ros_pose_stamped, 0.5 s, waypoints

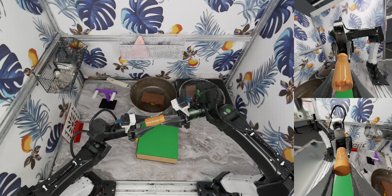R 190 -13 382, -16 96 -21, 98 18 7, 34. L 180 39 370, 17 -97 19, -96 -21 -20, 34. Camera -122 54 902, 62 0 -78, 0 -100 1
right_pose: {position: {x: 0.1896, y: -0.0134, z: 0.3816}, orientation: {x: -0.480, y: -0.612, z: -0.422, w: 0.465}}
right_gripper: {position: 0.0339}
left_pose: {position: {x: 0.1801, y: 0.0389, z: 0.3701}, orientation: {x: 0.443, y: -0.456, z: 0.639, w: 0.432}}
left_gripper: {position: 0.0340}

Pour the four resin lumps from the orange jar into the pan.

right_pose: {position: {x: 0.1877, y: -0.0205, z: 0.3625}, orientation: {x: -0.516, y: -0.610, z: -0.408, w: 0.441}}
right_gripper: {position: 0.0000}
left_pose: {position: {x: 0.1869, y: 0.0703, z: 0.3653}, orientation: {x: 0.420, y: -0.463, z: 0.647, w: 0.437}}
left_gripper: {position: 0.0000}
